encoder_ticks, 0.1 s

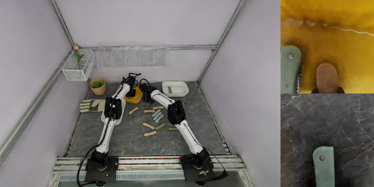R joints 34 153 137 -57 19 41, 509 -27 15, 41 -10 -90, -19 -98 2, 45. L joints -18 151 138 -59 -5 -10, 554 146 24, 31 -1 -95, -11 -99 -3, 23. Camera -124 70 875, 64 -1 -77, -2 -100 1
2431,3789,3612,1397,2259,2519,45,1846,3765,3620,1376,1990,1933,23

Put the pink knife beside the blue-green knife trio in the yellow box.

2429,3794,3620,1400,2251,2514,46,1843,3761,3620,1381,2003,1925,0
